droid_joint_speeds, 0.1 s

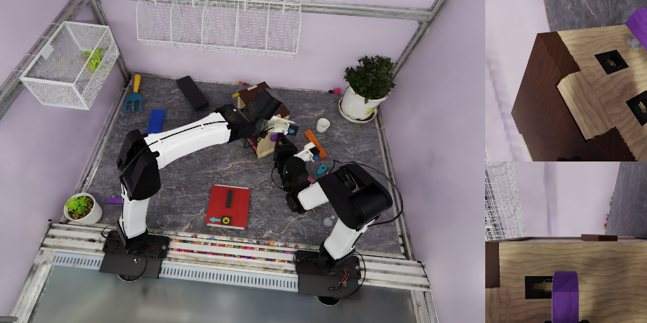R joints 34 100 23 74 21 91, 375 -127 146, 98 21 -4, -3 -3 -100, 13. L joints -51 113 102 -32 -27 68, 403 -65 229, 76 -23 -61, -59 18 -79, 0. Camera -160 -30 888, 50 3 -87, 10 -100 2

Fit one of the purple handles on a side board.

[0.00, -0.01, 0.00, 0.00, -0.01, -0.01, 1.00, 0.00, 0.00, 0.00, 0.00, 0.00, 0.00, 1.00]
